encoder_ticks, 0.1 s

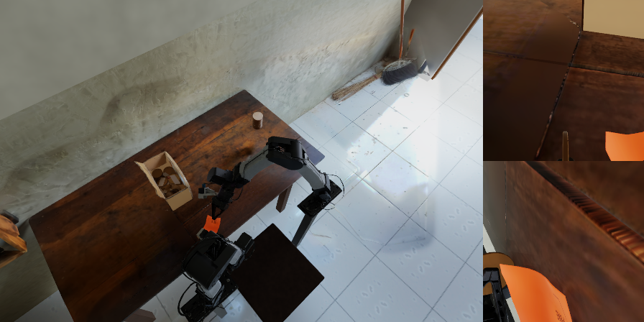R joints 46 125 70 -2 -46 40, 237 106 12, -25 77 -59, 21 -55 -81, 0. L joints -76 92 17 -17 -67 -91, 186 207 27, 89 23 -39, 24 -97 -3, 2. Camera -175 300 1147, 41 -35 -84, -65 -76 0
2571,3466,2840,2020,1526,2501,0,1183,3094,2236,1859,1283,1015,2

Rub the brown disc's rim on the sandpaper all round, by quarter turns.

2573,3472,2838,2000,1543,2499,0,1187,3096,2239,1859,1288,1008,0
